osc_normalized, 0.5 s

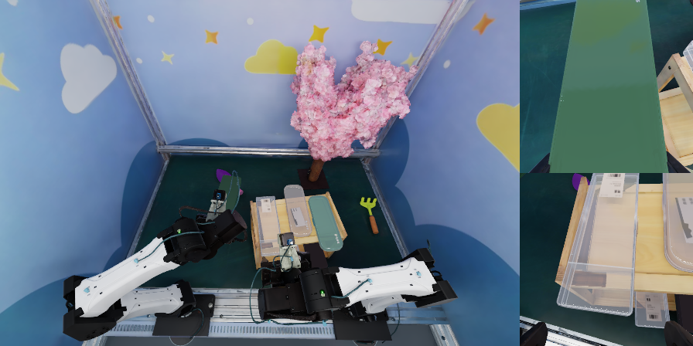R 91 -12 259, 75 22 -63, 23 -97 -6, 91. L 194 176 282, 72 1 -69, -7 -99 -9, 70. Camera -123 57 899, 64 -1 -77, 1 -100 2

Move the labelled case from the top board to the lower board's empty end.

[0.001, 0.001, 0.003, 0.001, -0.002, 0.004, -1.00, 0.001, -0.001, -0.002, -0.001, -0.004, 0.001, -0.19]
